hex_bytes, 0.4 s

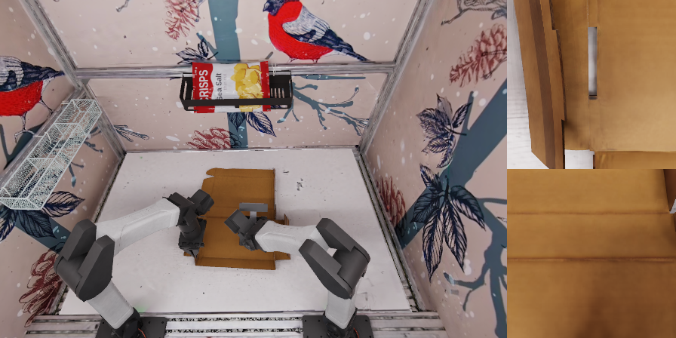R -16 872 406, 2 79 62, 100 1 -5, 41. L -212 835 334, 0 100 4, 100 0 -6, 1. Camera 887, -1 76 65, 100 2 0

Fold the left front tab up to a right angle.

8008008008008008006FA8CE8117C98055E67D8FFF
